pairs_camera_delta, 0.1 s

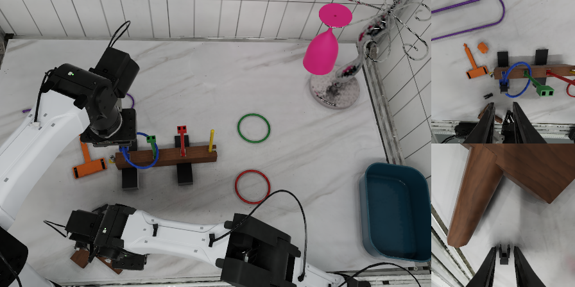R -183 246 797, -7 42 91, 6 -90 42, 28. L -211 -11 737, -8 28 96, 99 -5 10, 27. Camera 849, 6 -42 -90

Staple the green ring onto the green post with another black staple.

R: grip=-2 | L: position x=+0 y=+0 z=+0 rotation rx=+0.1 ry=+0.0 rz=+0.0 grip=+1
